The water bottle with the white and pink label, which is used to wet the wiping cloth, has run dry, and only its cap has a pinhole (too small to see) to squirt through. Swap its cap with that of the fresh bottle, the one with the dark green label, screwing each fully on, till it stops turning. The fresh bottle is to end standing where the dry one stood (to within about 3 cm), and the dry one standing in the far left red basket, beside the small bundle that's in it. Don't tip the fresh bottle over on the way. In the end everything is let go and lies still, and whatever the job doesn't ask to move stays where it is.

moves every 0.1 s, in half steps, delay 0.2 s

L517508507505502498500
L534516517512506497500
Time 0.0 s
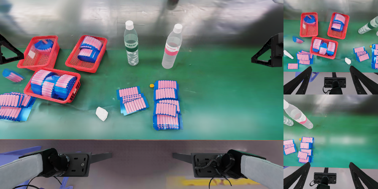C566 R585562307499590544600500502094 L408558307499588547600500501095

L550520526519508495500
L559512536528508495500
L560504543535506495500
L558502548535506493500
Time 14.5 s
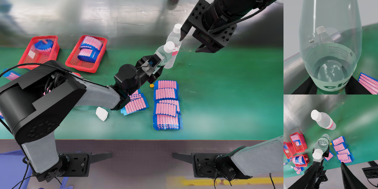C566 R532563323484593532581531451055 L518599340569500573568534435053

R477506499492512503500 L500514496500500506490
R479506498492510503500 L499510497
R479508498493508501500 L498508499
R479506498493506501500 L500504500
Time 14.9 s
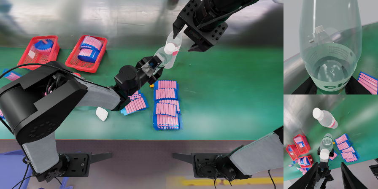C566 R528563324483593532577533445055 L518600340569501573568535436053

R479506498495506502500
R483506495495504502500
R490506493494504500500
R493506495
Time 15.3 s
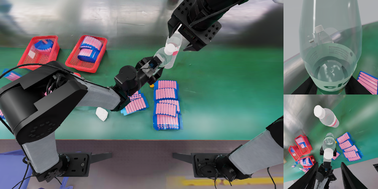C566 R525563325482593532575533442055 L518600339569501573568536436053

R495506496
R496508494
R497508492
R498506495
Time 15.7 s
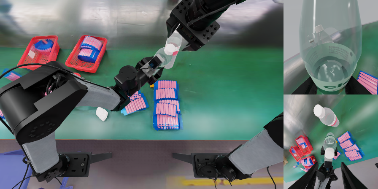C566 R524563325482593531573534441055 L518601339569502573567536435053

R500504496
hold
hold
hold
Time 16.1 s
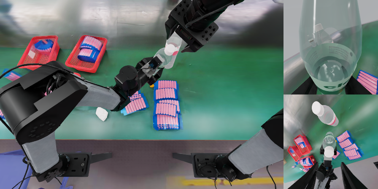C566 R524564324483594529574532440055 L518601339569503573567536435053

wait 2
R495516511501498503500
R493528517
R489536521
R492516518504498506500
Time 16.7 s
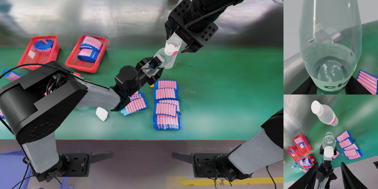C566 R524565324484595528574531440055 L518601339569503573567536435053

R492508518508498508500
R493508517506498507500
R495510513507498505500
R497504512507498505500
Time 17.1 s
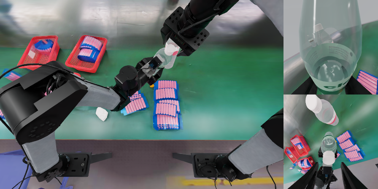C566 R522572326484595526574529440055 L518601339569503573567536435053

R498504510507498505500
R500502511507498505500
R498500510508498506500
R501494507508498506500
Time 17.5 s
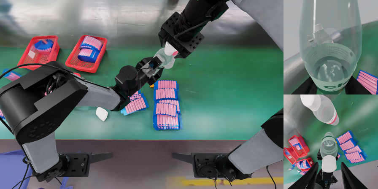C566 R521575327484595526574530440055 L518601339569503573567536435053

R502488505507498505500
R504480502508498506500
R504480502508498506500
R504480502508498506500
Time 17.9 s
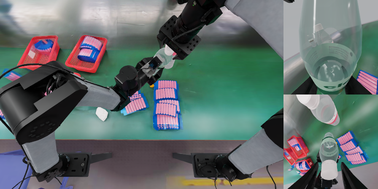C566 R521577328484595526574529440055 L518601339569503573567536435053

R504480500507498505500
R503482497505498504500
R503488499
R502496501
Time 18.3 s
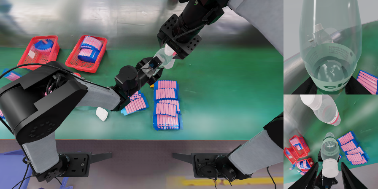C566 R520575328482594528574532441055 L518601339569503573567536435053

hold
hold
hold
hold
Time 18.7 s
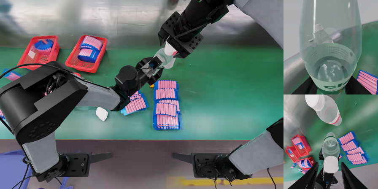C566 R521574328481594529574533442055 L518601339569503573567536435053

R504500502500502500460
R507500503500502500460
R507500503500500500463
R506498502500500500471
R506498502510462487471
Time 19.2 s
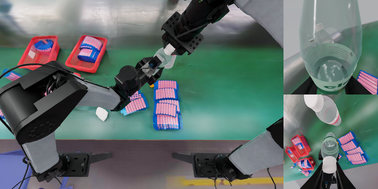C566 R521574328481594529574533442030 L518601340568503573568535436053

R504498502518422473471
R504498502525388461490
R504498502530370454490
R504498502531362452490
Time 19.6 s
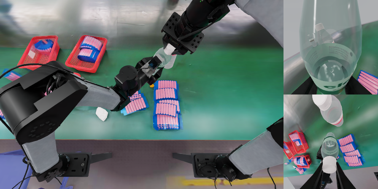C566 R521574328480594529589530464030 L518601340568503574568536436053

R504498502534358451490
R502496501534358451490
R501496503534356451490
R503486499526390463490
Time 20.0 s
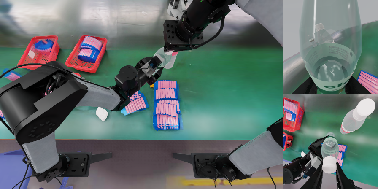C566 R522574328481594528596513523030 L518601340568503574568536436053

R502476494519424475490
R504464491513448484490 L501496498
R507452488512462488490 L500496500
R505452487508468491490
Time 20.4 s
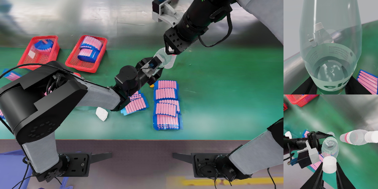C566 R523574328482594528573494568030 L518602340568503573567536435053

R505460489506474492490
R505484489499482491490 L497498501
R504506491495490491490 L497498503
R502520496492496492490 L497498503
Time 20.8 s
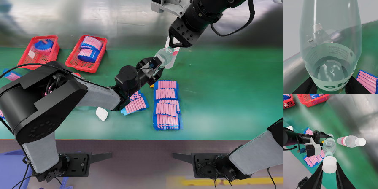C566 R524563326479592533560485579030 L518601339569503572567536435053

R500520500492498494490 L497498503
R500520500493500495490
R499520502493500495490
R499516502494500498490
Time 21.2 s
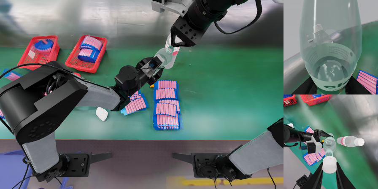C566 R524563325480593532558485580030 L518601339569502572567536435053

R497514501
R498506499
hold
hold
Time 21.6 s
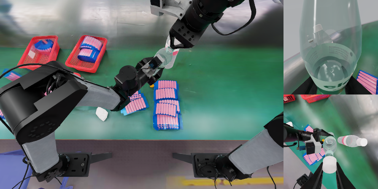C566 R524565326481593530558486580030 L518601339569502572567536435053

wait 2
R522502500499510502490
R545504502497520501490
R573504503497534503490
R588488503504542506490
R572474498509536508490
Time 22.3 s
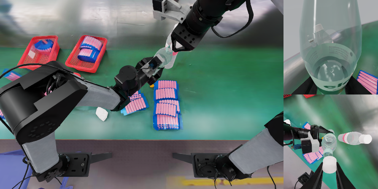C566 R528569326484595526561489578030 L518601339569502573567536435053

R570474499510536507490 L488498512499496497490
R573480503510538507490 L478498526495494496490
R561486504507532505490 L478498527496494494490
R566492504507536505490 L463498547491490492490
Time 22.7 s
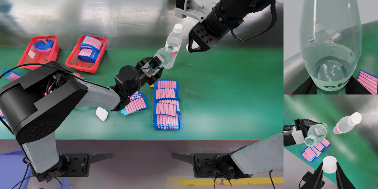C566 R541570326488595527575490565030 L518601340568503573567536435053

R561492504508536506490 L452496562488488488490
R556494500507534505490 L456496562486488487490
R556496502508536506490 L460498570484490487490
R552504505509536504490 L466508570481492490490
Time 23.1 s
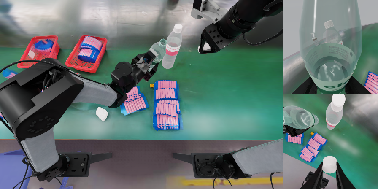C566 R551572326492596527585492552030 L511600347563501577573532439053

R547508502507534503490 L472516566478494491490
R545524506503530503490 L472528571475492492490
R544538508499526502490 L476540572473492493490
R545552506493524501490 L480550574473492493490
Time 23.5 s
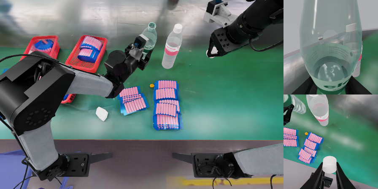C566 R559576325496597525593494537030 L504594358557498582580523445053

R534560506493522501490 L482560577470492494490
R525568508493520501490 L482564577469492496490
R516580509491518501490 L482560579468492493490
R515584511489518500490 L482558577470492494490
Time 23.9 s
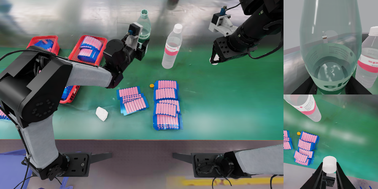C566 R566587324499598518597497525030 L500593371551500586585514449053

R513586514489518500490 L483558575470492494490
R516588513489520500490 L482562573470492494490
R514588513489520500490 L489576552473494497490
R515588511489520500490 L493590532477498499490
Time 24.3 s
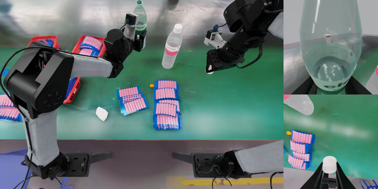C566 R567600324500600510598498519030 L497593381547502588588507453053

R515588511489520500490 L497598516480500502490
R513584510492516499490 L501592509481500503490
R509576508494514500490 L501570509486500503490
R508564508498512499490 L500550506489500500490
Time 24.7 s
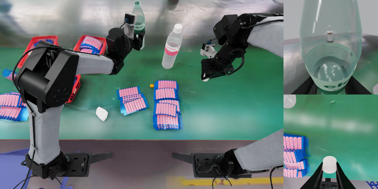C566 R569614324500600501599499511030 L495600386545507589589503455053

R506552507498510499490 L500540506492500499490
R506534507500508500490 L500538506494500500490
R504530506 L500540506493500501490
R503526503 L500542506494500500490
